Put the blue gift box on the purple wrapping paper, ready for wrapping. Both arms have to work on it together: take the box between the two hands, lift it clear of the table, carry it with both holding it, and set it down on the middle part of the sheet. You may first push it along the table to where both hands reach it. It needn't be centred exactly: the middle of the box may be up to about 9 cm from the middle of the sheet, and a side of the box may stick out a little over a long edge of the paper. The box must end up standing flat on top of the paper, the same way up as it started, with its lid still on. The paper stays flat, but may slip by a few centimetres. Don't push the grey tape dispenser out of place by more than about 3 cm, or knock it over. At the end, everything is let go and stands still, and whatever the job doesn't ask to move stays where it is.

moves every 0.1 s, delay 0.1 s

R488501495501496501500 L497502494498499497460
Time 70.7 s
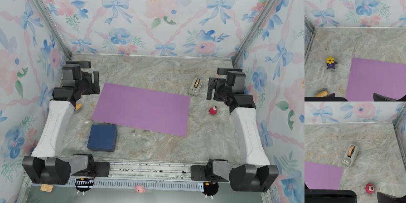C562 R583691363501568573600500498074 L432689369503566575600498498073

R477503490502492502500 L494504488495499495460
R465506484502487502500 L492507481493498492460
R458512480501484503500 L492510474490498490461
R457517480500484503500 L494511471489499488482
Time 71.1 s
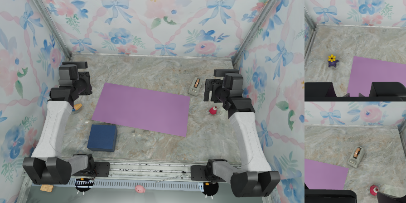C562 R576689361495565576600501506074 L429690368503568574600495501009

R457519481499484504500 L496513469488499487500
R457518481500484504500 L498515468487500486500
R457517481500484504500 L500515468487500486500
R457517481501485504500 L500516468487500486500
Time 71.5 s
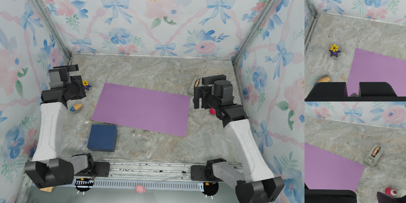C562 R563692355480563575597503524074 L424692361507573568599485506000

R457517481501485504500 L500517468487500486500
R459517481501485504500 L501517468488501487500
R459517482500485504500 L501519468487501487500
R459517482501485504500 L502521468487502486500
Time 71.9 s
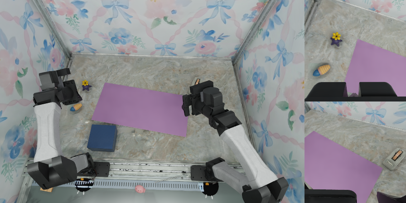C562 R549695349465559572591504541074 L420694355512577562596475512000

R459517482501486503500 L502523468487502486500
R459519481501486503500 L503525468486502485500
R459518482501486503500 L504527468485502485500
R460519483501486503500 L504527469485502484500
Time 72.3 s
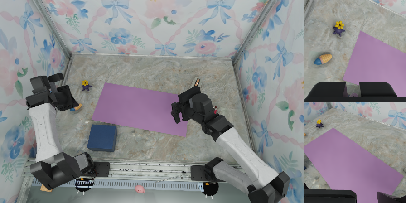C562 R535698344450556566582506557074 L417697348518581557593467517000

R460520484501486503500 L505527470486502484500
R460523484501486503500 L505527470486501484500
R460525484500486502500 L506525472487501484500
R460525483501485502500 L507525473487501484500
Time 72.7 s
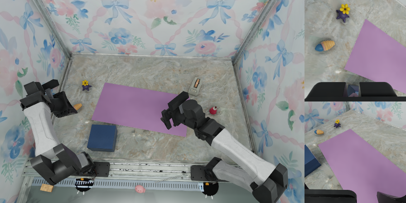C562 R522701339438552559572506570074 L415703341526584548588459524000

R459524483501484503500 L507525474488501484500
R459524482502484503500 L507525474488501484500
R459526482502483502500 L507525475488500484500
R458526481502483502500 L508525476489500485500
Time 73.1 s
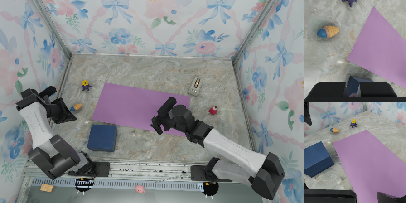C562 R509706334428549550560507580074 L413710335534585540583453531000

R460526482502483502500 L509524477489500485500
R461527482503483502500 L510525479490500485500
R462528482503483503500 L510525481490500485500
R462529481503483503500 L510525482490499485500
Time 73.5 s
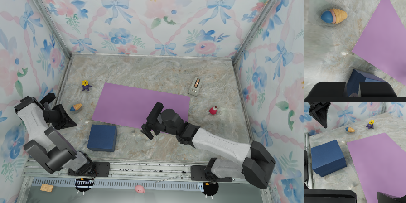C562 R496711329419545538545506589074 L413717330542585532577448538000

R463531481503482503500 L510525484491499485500
R463532481504482503500 L510526485491498485500
R465531482504482503500 L511526487491498486500
R466533483504481503500 L511526490493498488500
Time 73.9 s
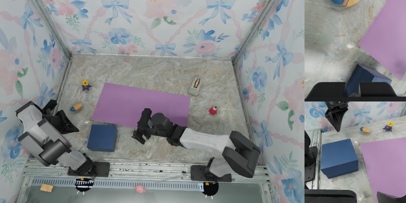C562 R484720325413542526530504595074 L414724325552582525569443545000

R466532484504481504500 L511526492495499491500
R467528486504482505500 L510525493496499492500
R474516489504486505500 L508519495498499494500
R477511491504489505500 L508517497499499495500
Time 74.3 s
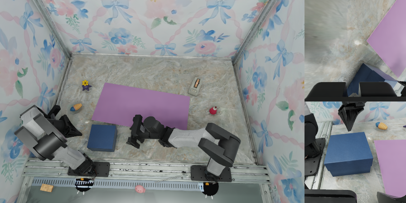C562 R475731321410542512514503599074 L416731323557579520564441550000

R481510493503492504500 L508515497500499497500
R482516494502494503500 L509515497500499496500
R488520493501495501500 L509513497500499496500
R491519493500496500500 L509511498500499496500
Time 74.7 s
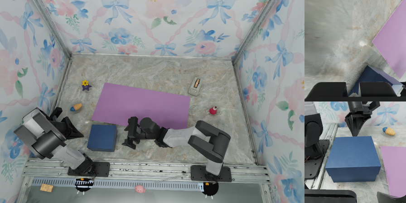C562 R469734321407537507508500600074 L417735322558579520564441550000

R493515494500497500500 L509509498500499496500
R493513496 L509508498499499496500
R494513496 L509508498499499496500
R495516496 L509508498499499496500
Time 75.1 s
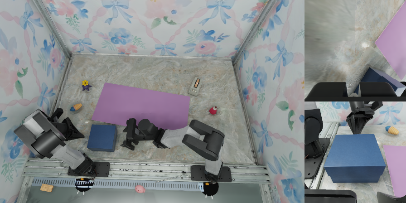C562 R467737320407536506507500600074 L417737322557580521564441549000

R495517495 L510508497499499495500
R497516495 L510506497498499495500
R498513495 L510504498498499495500
R499510496 L509503498498499495500
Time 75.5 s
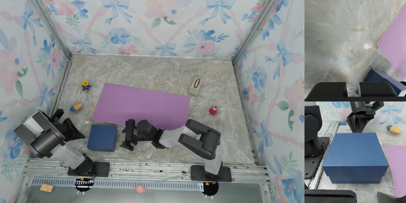C562 R466739320407536506506500600074 L417739322557580521564441549000

R500509496 L510502497498499495500
R500510496 L510502497498499495500
R501511496 L510502497498499495500
R501510496 L508501497498500496500
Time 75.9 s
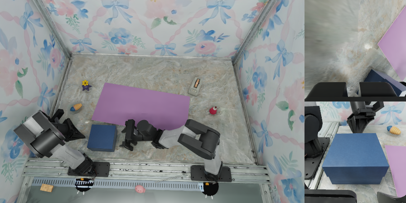C562 R465739320407536505506500600074 L417739322558579521563441550000

R501507498 L505500499
R501503499 L503500500
L502499499
hold
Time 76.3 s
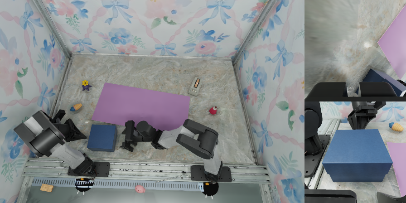C562 R466741319407537505505500600074 L419740322560578520562440551000

hold
hold
R493500499500499500500 L504498497500499500500
R487499498 L508497496
R486499498 L508497496
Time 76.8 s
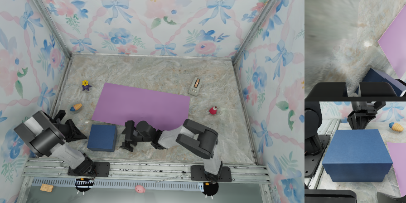C562 R465741319407537504505500600074 L420740321560577520561440551000

R488500498 L508496500
R491504499 L508497502
R493507501499500497500 L508498502
R494507501499501497500 L506499503502499502500
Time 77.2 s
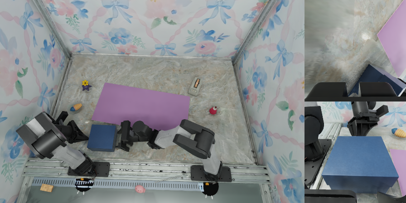C562 R460740319406534503503499600074 L424739319561577518560439552000

R495506501499501496500 L505499504503499502500
R497506500499501496500 L503499505503499503500
R496504499499501497500 L504498504502499501500
R494503499499501499500 L507497501
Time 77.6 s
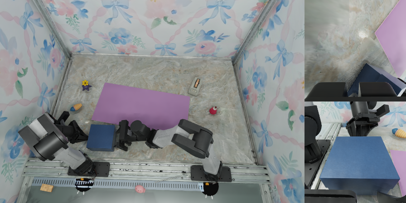C562 R458740319406535503503499600074 L425739320560578520561440552000

R495502498 L508497499500499498500
R495502498 L508496499
R495502498 L509496498499499497500
R495502498 L509496498499499497500
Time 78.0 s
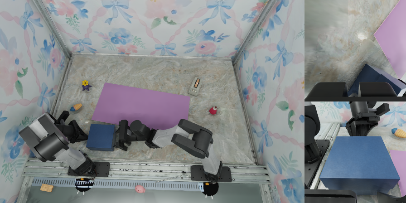C562 R458740320407535503503499600074 L425739320559578521562440551000

R495502498 L509496498499499497500
R496502498 L509496498499499496500
R496502497 L509496498499500496500
R496502497 L509496498499500496500
R496502498 L509496498499500496500
R496502498 L508496498499500496500
R496502497 L508496498498500496500
R496502498 L509496497498500496500
R496502498 L509496497498500496500
R496502497 L508496498498499496500
R497500498 L507495498499499496500
R498497498 L506494498499499497500
R498490498 L506489498499500497500
R497484498 L506484498499499496500
R498476498 L506478498498499496500
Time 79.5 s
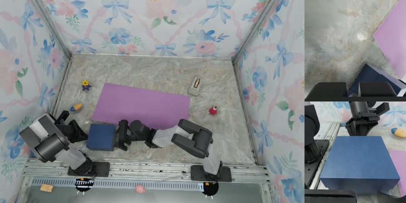C562 R457740320407536504504499600074 L425739321558579522562440551000

R498469497 L507473497498499495500
R498467497 L506474498498499495500
R496466499502500504500 L504478499499499497500
R495471501502500505500 L502485500
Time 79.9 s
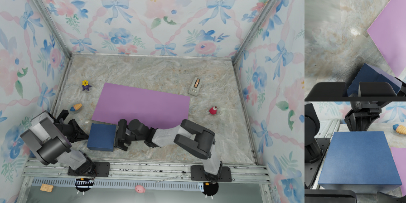C562 R458739319409541503504501600074 L426735320559578520561440552000

R494476501502500506500 L501490501
R493476502502500507500 L500492502
R493475502503500507500 L499493502
R493475502503500507500 L499493502
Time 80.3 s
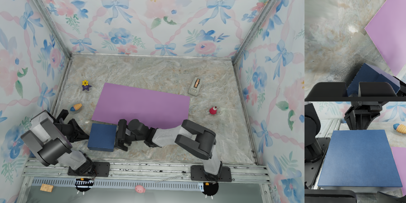C562 R459739319409542502504502600074 L426733320560578520560440552000

R493475502503500507500 L499493502
R493475502503500507500 L499493502
R493475502502500507500 L499494502
R493475502502500507500 L499496502
R493477502502500506500 L499498501
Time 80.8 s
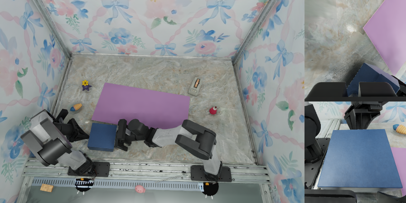C562 R459738319409541503504501600074 L426732320560577520560440552000

R494481501502499506500
R495487500501499504500
R495491500501499504500 L502500498
R495493500501499503500 L503500498
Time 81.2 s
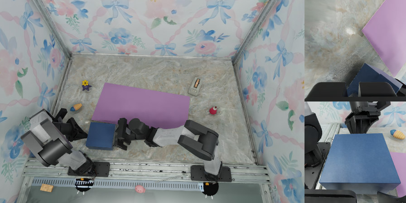C562 R458735319408539504504500600074 L425732321559578521560440552000

R495493500501499503500 L503500498
R495493500501499503500 L503500498
R496494500501499503500 L503500498
R496494500501499503500 L503500498
R496494500501499503500 L503500498
R496494500 L503500498
R496495500 L503500498
R496495499 L503500498
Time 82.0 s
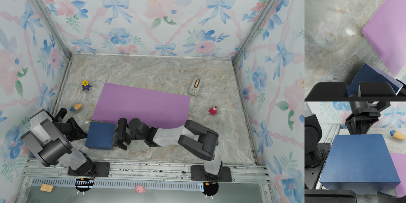C562 R458734319408538504504500600074 L425732321559578522561440551000

R497495499 L504500498
R497495499 L504500498
R497496499 L504500498
R497496499 L504499497
R497496499 L504499497
R497496499 L504499497
R497496499 L504499497
R497496499 L504499497
R497496499 L504499497
R497496499 L504499497
R497496499 L504499497
R497496499 L504499497
R501491500500499501500 L508494501497499497500
R504486502499499500500 L512489504496498496500
R511481509500500501500 L518484515497498496500
R516479514 L524481525497498496500
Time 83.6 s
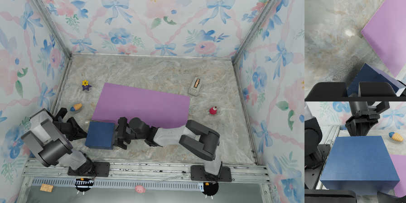C562 R458732320407537505505500600074 L426732322558578522562440551000

R523487519500502500500 L530482532497499495500
R529500520499502497500 L536484535497498494500
R532517518498503493500 L535486534497497493500
R535527519497503492500 L537489534497498493500
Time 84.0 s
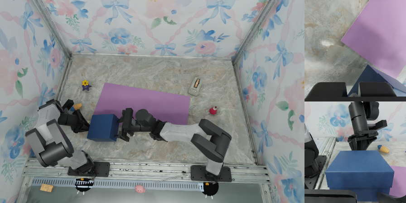C562 R463719328405529508508498600074 L432729331556580519566442547000

R537526519497504492500 L539490535497500492500
R537526519497504492500 L539491535497501492500
R538526520497504492500 L540492536497502492500
R538526521498505492500 L541492536497502492500
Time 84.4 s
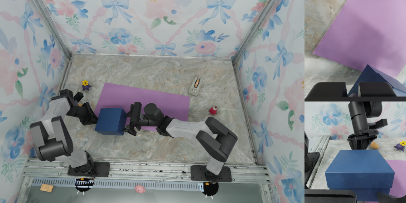C562 R471719336405529512512498599074 L440729340556581516569443545000

R537526519497505492500 L540492534498502492500
R538527520497505492500 L541492535498503493500
R538528522497506492500 L542492535498504493500
R537528522497506492500 L541492535499505493500
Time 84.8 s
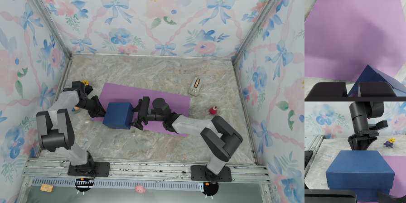C562 R480719344406529516516498599074 L449729350557581512571444543000

R538532522497506492500 L542495534499505493500
R538534522497507492500 L542497533499505494500
R536536520497507492500 L540499530499505494500
R535539520497507492500 L539501530500506494500
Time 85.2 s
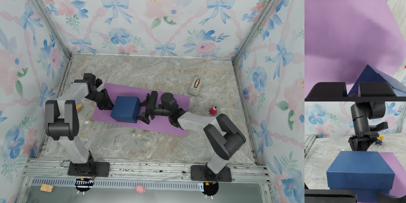C562 R489719352406528521521497598074 L458729359559581508573444539000

R534542520497508492500 L537503529501506494500
R529546517496508493500 L533506525502505494500
R525550513495507492500 L527510520503504495500
R519554506494506492500 L521513513503503496500
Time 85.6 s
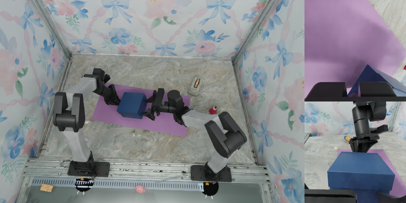C562 R495721358407527525524496597074 L465732367560580505574443536000

R517556502494506492500 L518514510503503496500
R517557499493506491500 L516514506502503496500
R517558496491506489500 L516515502500503496500
R517556494490506489500 L515515500500503496500
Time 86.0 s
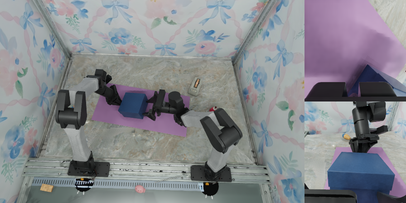C562 R496726360407525525525494597074 L466737369560580505574443535000

R518555494490506489500 L515515500500503496500
R518552494490506489500 L514509500500503496500
R519552493489506489500 L513507500500503497500
R523551492489506488500 L509506501500502497500
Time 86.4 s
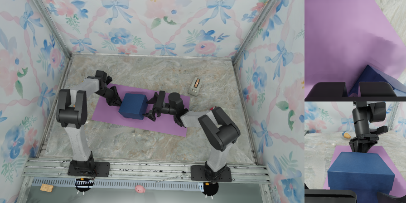C562 R496728360406525525525494597074 L466739369560580505574443536000

R527551491489506488500 L505506503500502497500
R534549489488506487500 L498504505500502497500
R540547486488506487500 L491502508501503497500
R547539484488506487500 L481496512
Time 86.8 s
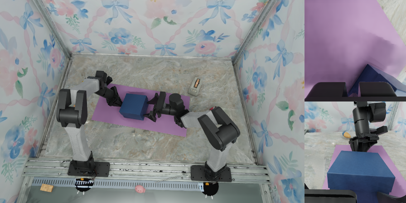C562 R498729360407525526525493597074 L467738367562578502572442537000

R550529481488506488500 L471491518504502501500
R548514479487504489500 L466480523507501503540
R546509476485503489500 L467473522507501504540
R542509473482503487500 L473466517506502504540
